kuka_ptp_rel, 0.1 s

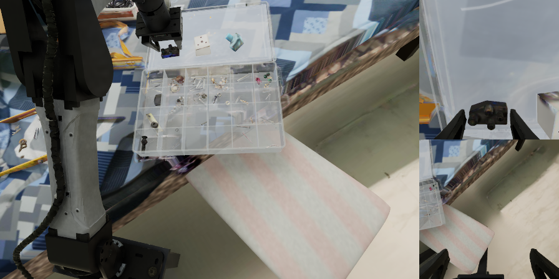R joints -12 77 98 -83 -6 -10, 278 -273 325, 47 0 -88, -1 -100 -1, 93. L joints 2 140 122 -66 0 -11, 498 246 44, 10 0 -100, 22 -98 3, 53. Camera 54 -6 559, 37 17 -91, 20 -97 -10

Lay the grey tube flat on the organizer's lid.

R: GRIP(93.2)
L: PTP_REL {A1 0.47, A2 -2.05, A3 -0.63, A4 -0.67, A5 -0.30, A6 -0.57}
L: GRIP(54.3)
